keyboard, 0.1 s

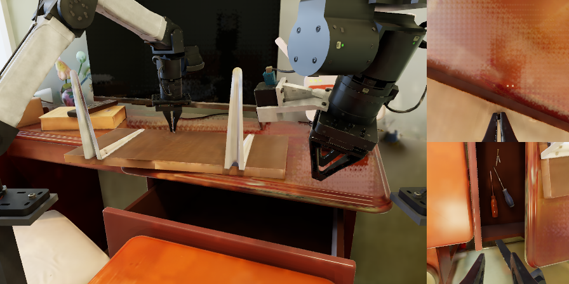R 145 163 385, -18 92 34, 39 -25 89, 31. L -121 222 825, -5 99 14, 98 2 19, 6. Camera 464, -1 31 95, 100 2 0

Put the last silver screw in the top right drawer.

R> x1 L> d1 r20 s1 i1 e1 l1 x6
